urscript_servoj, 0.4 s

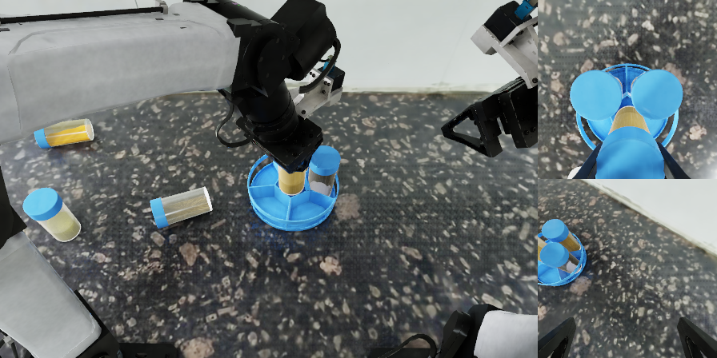R joints -27 72 64 -60 -36 -55, 285 -264 197, 54 39 -75, 58 -82 -1, 94. L joints -42 96 75 -50 1 4, 278 -24 118, 23 -24 -95, -72 -69 0, 47. Camera -78 -1 547, 59 2 -81, 2 -100 -1
servoj([-0.4794, 1.2517, 1.1189, -1.0537, -0.6272, -0.9648]) # right
rq_move(1) # right
servoj([-0.7295, 1.6720, 1.3121, -0.8813, 0.0244, 0.0714]) # left
rq_move(129) # left

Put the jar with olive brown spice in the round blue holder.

servoj([-0.7269, 1.6454, 1.2834, -0.8399, 0.0222, 0.0660]) # left
rq_move(251) # left
